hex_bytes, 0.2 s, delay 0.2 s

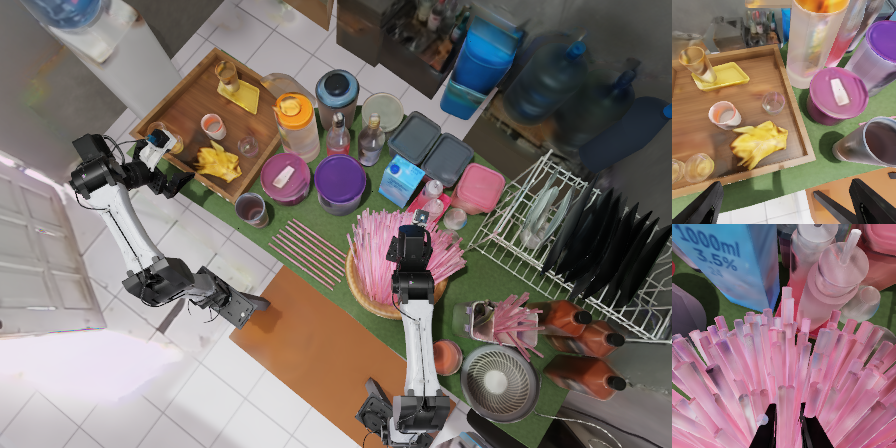R 194 1086 193, 17 82 54, 95 0 -30, 18. L -389 976 367, 55 67 50, 69 -2 -72, 94. Camera 1264, 0 98 21, 100 0 0

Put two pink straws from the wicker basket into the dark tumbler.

7D880C8338007F97FFCFD80580D8027F78097FD007
